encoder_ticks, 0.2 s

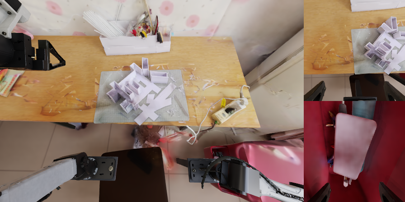R joints -107 196 73 50 -7 -115, -54 -503 316, 4 -31 -95, 14 -94 31, 77. L joints 13 76 99 -85 8 12, 271 287 1046, 47 -3 -88, -3 -100 2, 92. Camera 56 -1 1291, 40 1 -92, 2 -100 -1
830,4277,2875,2615,1964,745,77,2193,2918,3170,1080,2138,2184,92

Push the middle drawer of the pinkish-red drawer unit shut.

837,4114,2715,2601,1969,749,77,2193,2918,3170,1080,2138,2184,93
